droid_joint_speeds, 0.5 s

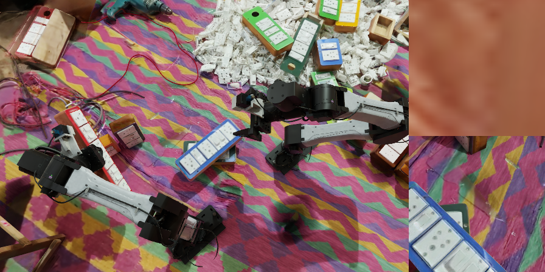R joints 45 38 55 -55 0 -1, 155 -72 258, 55 56 -62, 71 -70 1, 94. L joints 27 97 98 -78 30 36, 348 315 229, 41 -35 -84, -27 -93 26, 44. Camera -26 212 1073, 24 -20 -95, -65 -76 0

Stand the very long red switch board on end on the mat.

[0.00, 0.00, 0.00, 0.00, 0.00, 0.00, 0.00, -0.25, -0.17, -0.19, 0.29, 0.31, -0.16, 1.00]
